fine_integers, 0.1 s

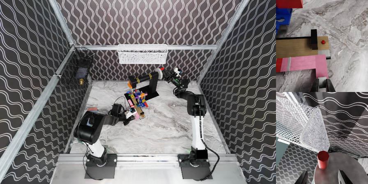R 621 -166 247, 60 72 35, 34 16 -93, 44. L 298 103 39, 28 -75 -60, -93 -37 2, 11. Camera -125 62 900, 63 0 -78, 0 -100 0
62119,-16618,24651,-12023,3311,-7444,4439,29777,10347,3900,20098,-13531,9903,1125

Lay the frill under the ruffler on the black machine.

62118,-16617,24656,-12019,3305,-7448,4389,32278,11322,4220,20749,-13352,10446,0
